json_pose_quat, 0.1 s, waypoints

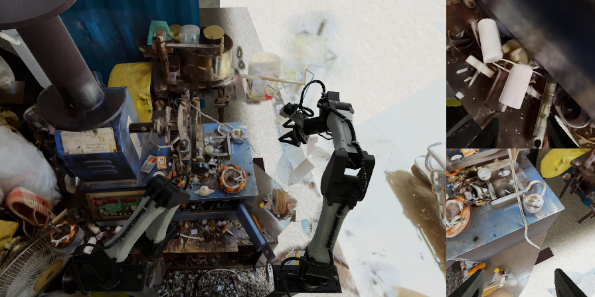R 469 -264 163, 26 71 -65, 94 -35 -1, 67. L 193 289 -219, 45 46 -76, 80 -59 11, 47. Camera -142 -29 933, 57 -1 -82, 0 -100 2
{"right": {"position": [0.469, -0.264, 0.163], "rotation": [0.241, -0.747, -0.517, -0.342], "gripper": 0.067}, "left": {"position": [0.193, 0.289, -0.219], "rotation": [0.108, -0.831, -0.437, -0.326], "gripper": 0.047}}

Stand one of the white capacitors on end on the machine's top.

{"right": {"rotation": [0.239, -0.748, -0.517, -0.341]}, "left": {"position": [0.181, 0.302, -0.216], "rotation": [0.138, -0.835, -0.423, -0.325], "gripper": 0.046}}
